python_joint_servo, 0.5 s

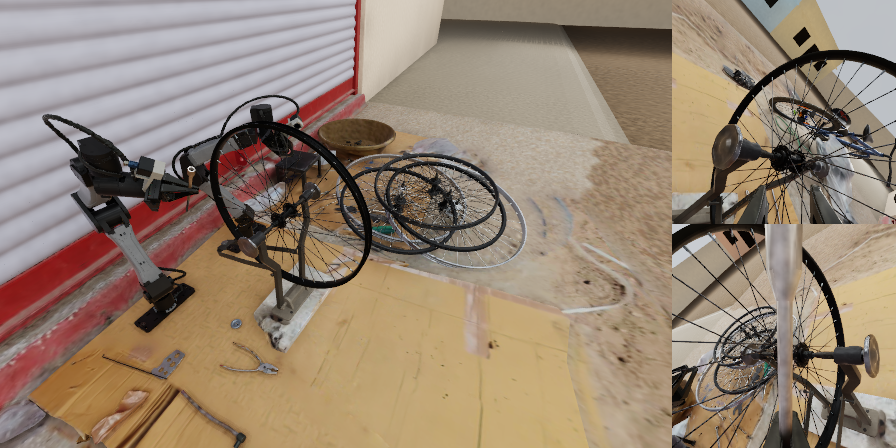R joints -9 65 107 -59 -45 22, 248 -130 508, 78 59 -20, 41 -73 -55, 5. L joints 35 55 75 -19 65 -50, 274 216 472, 87 -49 0, -32 -57 76, 28. Camera 837 -520 887, -37 70 -61, 88 47 0
right.servo_j([-0.159, 1.126, 1.868, -1.030, -0.785, 0.385])
right.gripper.move(0.005)
left.servo_j([0.615, 0.967, 1.305, -0.329, 1.126, -0.869])
left.gripper.move(0.028)

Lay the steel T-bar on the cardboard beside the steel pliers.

right.servo_j([-0.251, 1.272, 1.633, -1.126, -0.608, 0.025])
right.gripper.move(0.000)
left.servo_j([0.869, 1.049, 1.199, -0.741, 0.939, -0.377])
